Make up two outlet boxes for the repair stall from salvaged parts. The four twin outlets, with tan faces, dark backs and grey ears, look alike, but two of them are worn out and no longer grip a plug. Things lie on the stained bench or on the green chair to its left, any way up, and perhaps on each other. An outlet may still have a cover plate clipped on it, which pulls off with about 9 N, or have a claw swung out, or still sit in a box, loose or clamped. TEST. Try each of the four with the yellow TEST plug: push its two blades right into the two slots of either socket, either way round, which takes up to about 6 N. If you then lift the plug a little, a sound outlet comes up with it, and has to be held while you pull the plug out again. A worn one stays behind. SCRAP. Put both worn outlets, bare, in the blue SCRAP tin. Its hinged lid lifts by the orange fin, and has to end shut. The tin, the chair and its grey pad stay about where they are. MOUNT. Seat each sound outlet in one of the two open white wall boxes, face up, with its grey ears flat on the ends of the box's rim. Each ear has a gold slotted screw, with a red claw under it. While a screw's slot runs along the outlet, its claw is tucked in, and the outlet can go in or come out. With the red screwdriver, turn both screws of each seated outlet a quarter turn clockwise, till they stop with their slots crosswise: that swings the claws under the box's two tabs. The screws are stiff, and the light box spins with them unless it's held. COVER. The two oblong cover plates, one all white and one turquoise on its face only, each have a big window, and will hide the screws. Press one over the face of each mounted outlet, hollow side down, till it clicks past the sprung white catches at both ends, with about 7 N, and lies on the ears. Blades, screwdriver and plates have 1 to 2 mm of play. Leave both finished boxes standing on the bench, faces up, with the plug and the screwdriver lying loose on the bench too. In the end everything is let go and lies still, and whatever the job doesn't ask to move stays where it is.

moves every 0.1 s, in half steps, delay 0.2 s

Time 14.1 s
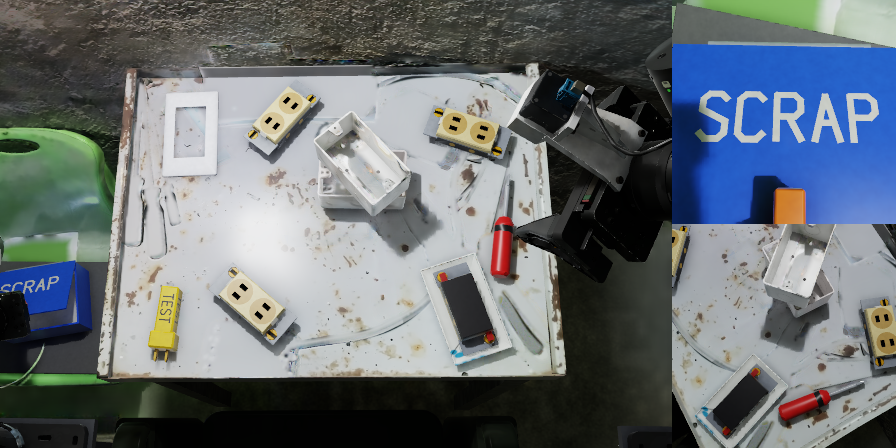C571 R539644305449581528548500587095 L364777310495593536599499516012

L491456574518504504500
L491456583521504505500
L489458591524504503500
L490460598526504502500
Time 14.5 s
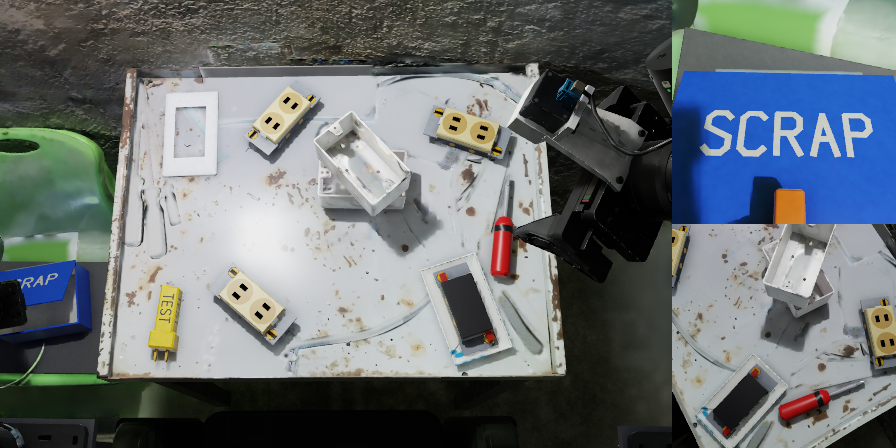C571 R539644305449581528548500587095 L364774313494593537599500516012

L487462610529504503500
L483460619532506506500
L479462625535506507500
L477466626535506507500
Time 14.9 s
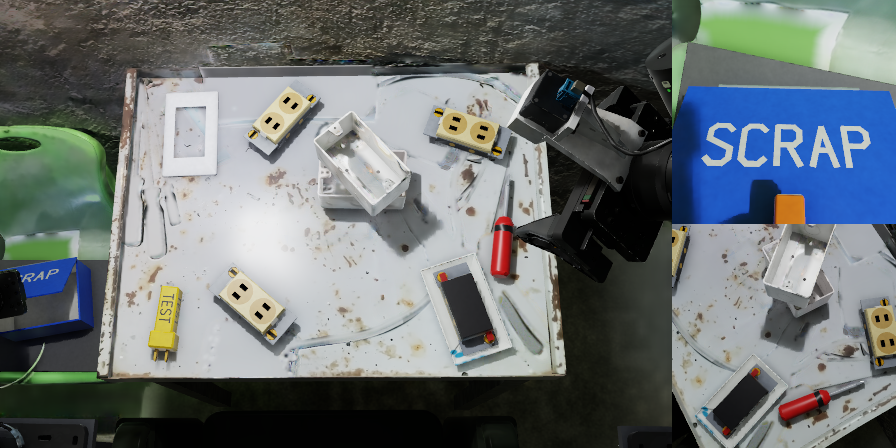C571 R539644305449581528548500587095 L364773318494592539599499517012

L480468618532506506500
L482472608531504507500
L486476582523504506500
L490480559517502507500
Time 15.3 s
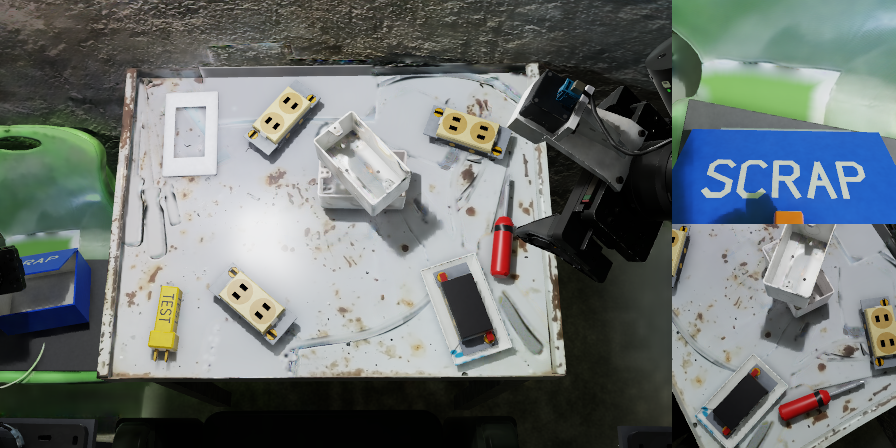C571 R539644305449581528548500587095 L362771329494588547599498515012

L492484542513502507500
L494490528507500505500
L496490522505500506500
L496490522505500506500
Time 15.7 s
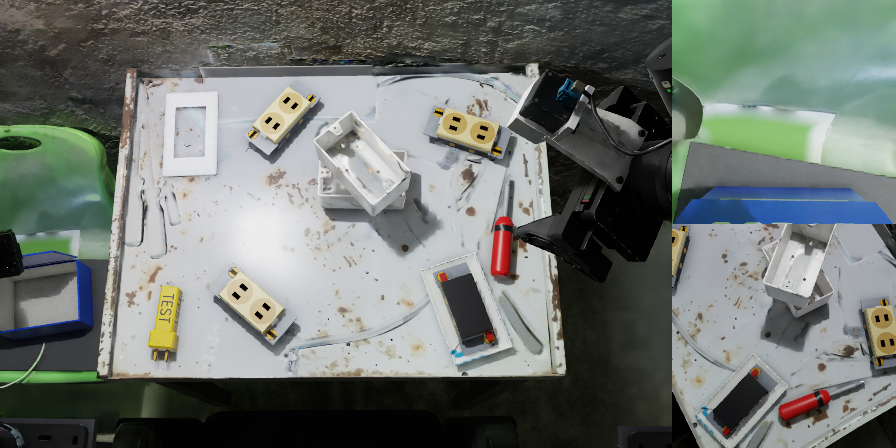C571 R539644305449581528548500587095 L361770334494585552599498514012

L496492522506500503500
L497492520506500503500
L495492516505500502500
L497492515505500502500
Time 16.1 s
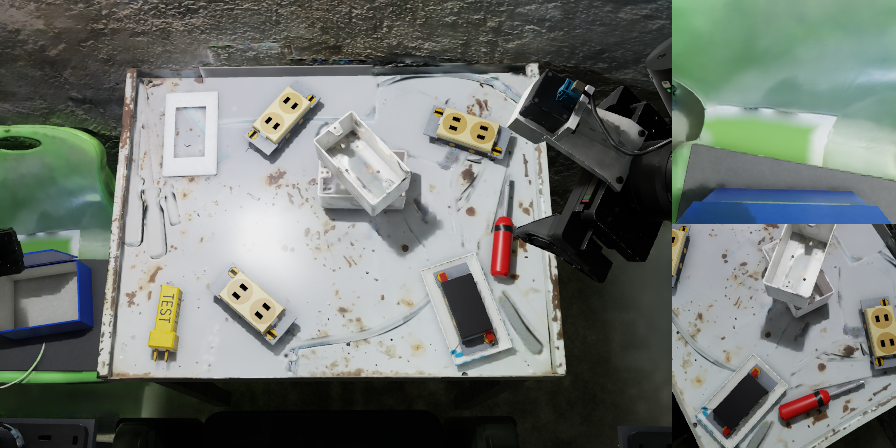C571 R539644305449581528548500587095 L361770335493585552599499514012

L496492513505500502500
L496492513505500502500
L497492511
L496492509
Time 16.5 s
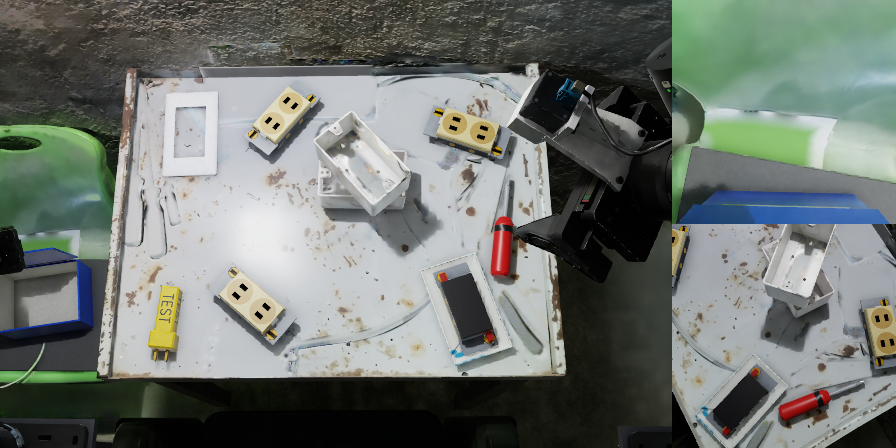C571 R539644305449581528548500587095 L361770335493585552599500514012

L496492509
L494492510
L493492508
L492492506
L492492506
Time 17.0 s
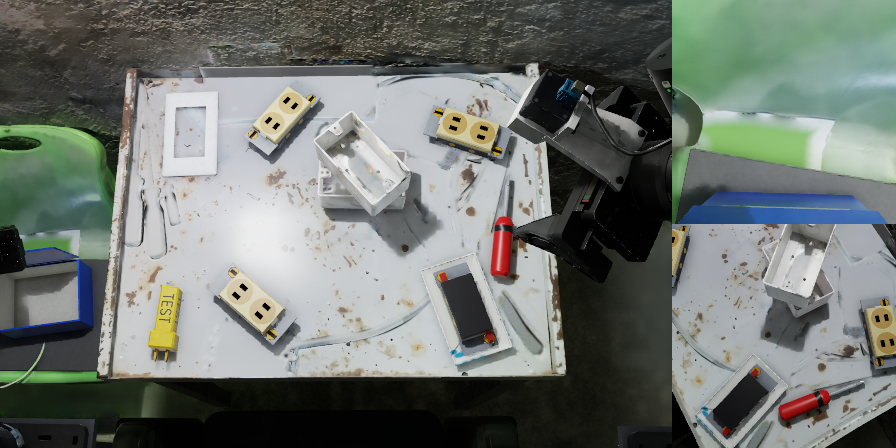C571 R539644305449581528548500587095 L362770336493585552599500513012

L492492506
L492494506
L492494506
L492494506
L492494506
L494494505
L494494505
L494494505
L494494505
L497494506
L496494505
L496494505
L496496505
L496496505
L496496505
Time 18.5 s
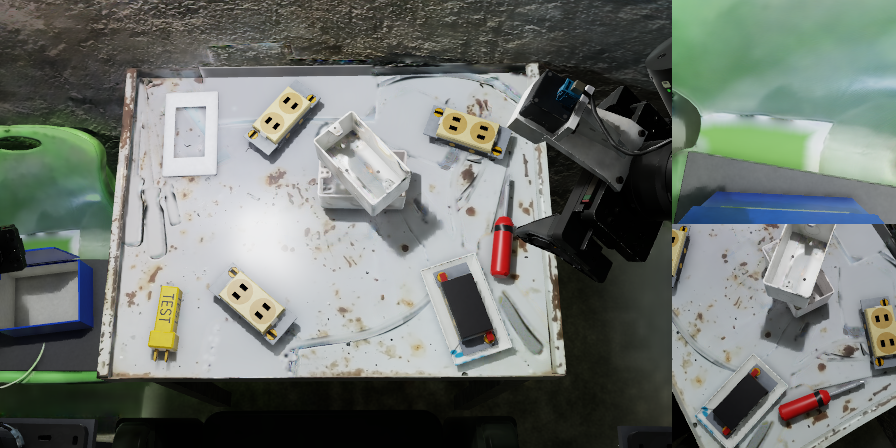C571 R539644305449581528548500587095 L362770336493585553599499514012

L496496505
L496496505
L497496504
L497496504
L497496504
L497496504
L497498504501500502521
L497498504501500502521
L502510486491500500512
L511534456478500496500
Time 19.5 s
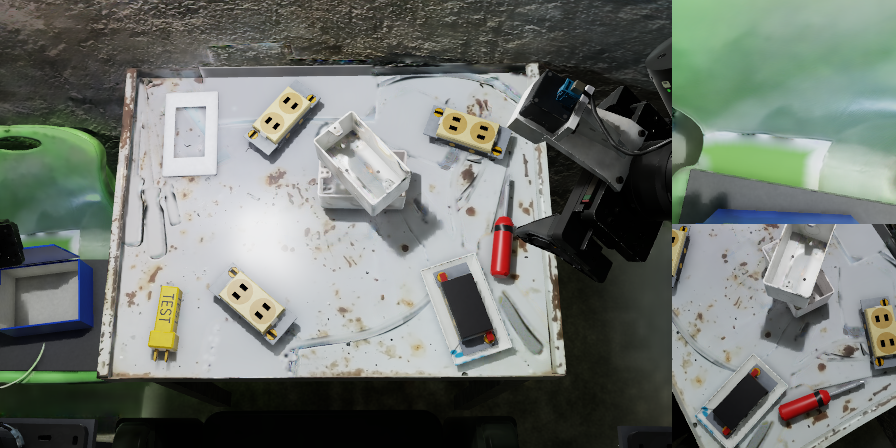C571 R539644305449581528548500587095 L360765342492578562599500513032

L519544445472500494500
L519544445472500494500
L516540449475500495500
L515536454478500496500
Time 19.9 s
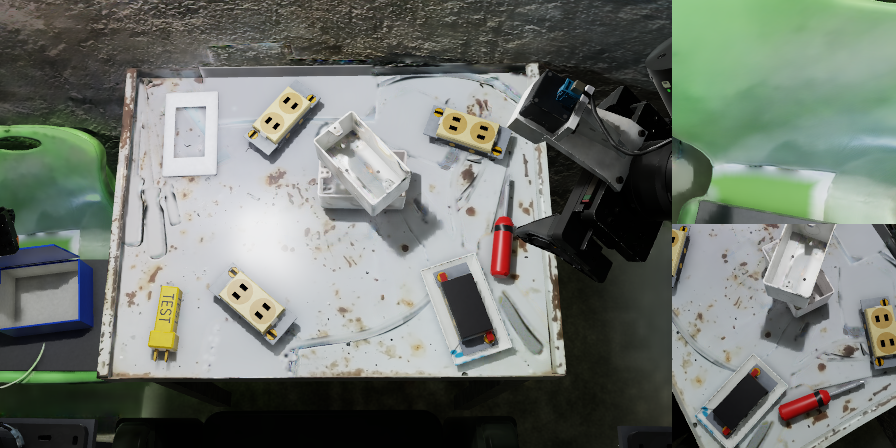C571 R539644305449581528548500587095 L359764343491578562599501513033

L513530464484500495500
L511522474488500495500
L508518480491500496500
L506512486494498497500
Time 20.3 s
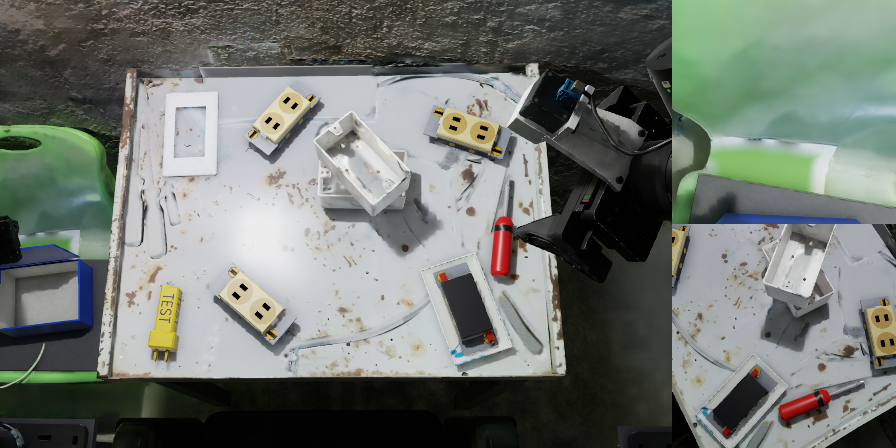C571 R539644305449581528548500587095 L361767339492582556599501513033

L502506495
hold
hold
hold
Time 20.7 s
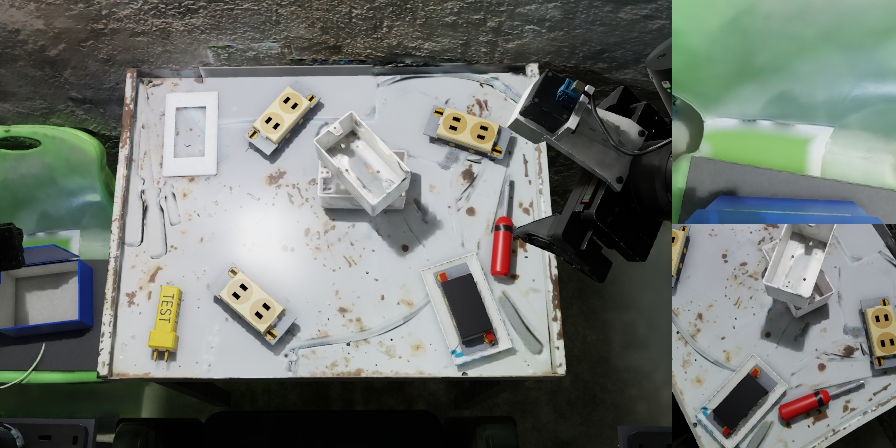C571 R539644305449581528548500587095 L361769337493584553599500513033

hold
hold
L499498503
hold
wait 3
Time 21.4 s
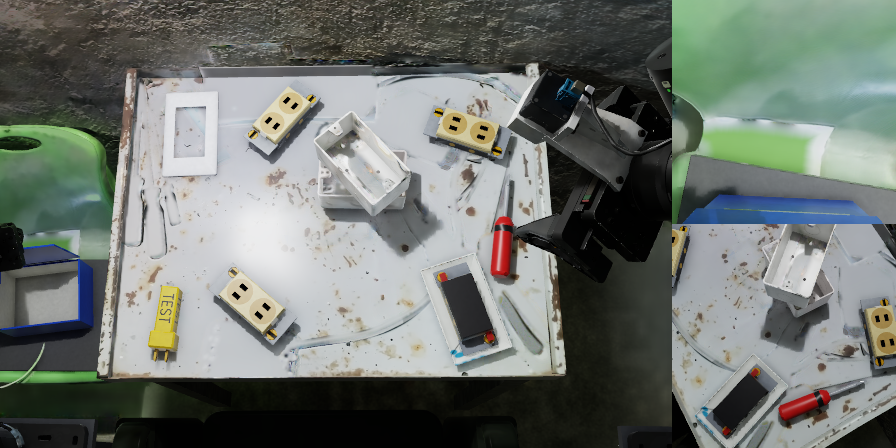C571 R539644305449581528548500587095 L361769337493584553599500514033

L498484496
L497470490500498500500
L498452488
L492434497
L498414501505514504500
L510406497503526505500
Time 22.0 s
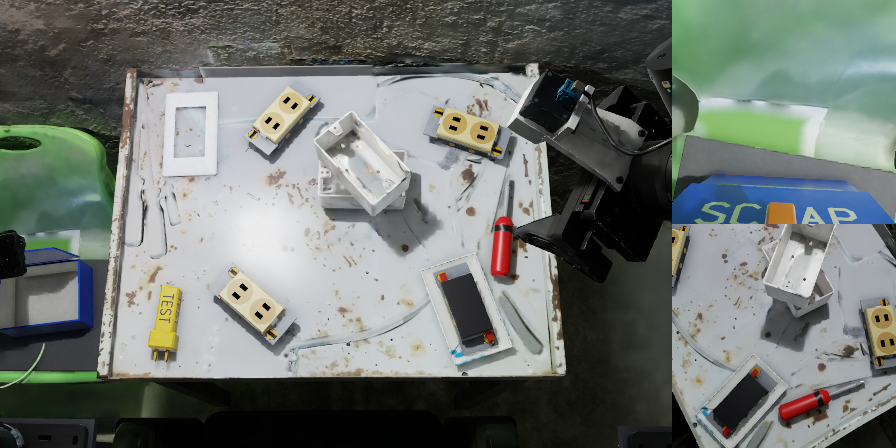C571 R539644305449581528548500587095 L363766332494586551599498514033

L536392483500554504500
L559382474498578505500
L579374466496596505528
L592372457493606504528
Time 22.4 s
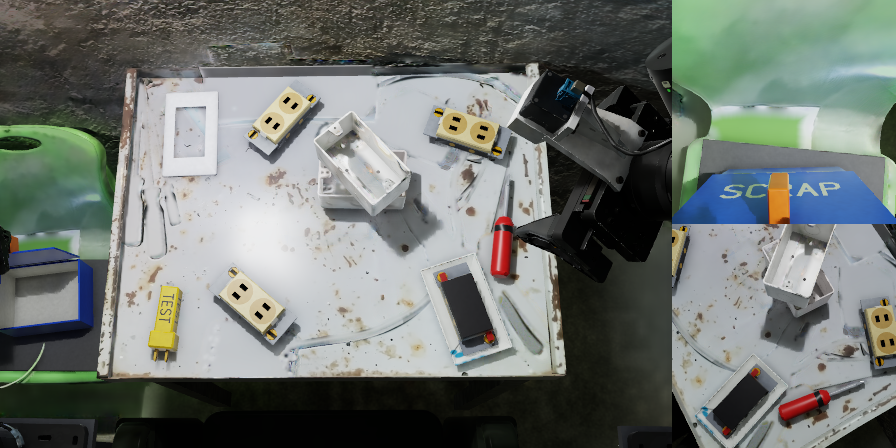C571 R539644305449581528548500587095 L365750331499585552600502497033

L602380445488608502514
L609388432482610500500
L614390425480610497500
L617384426480612497500
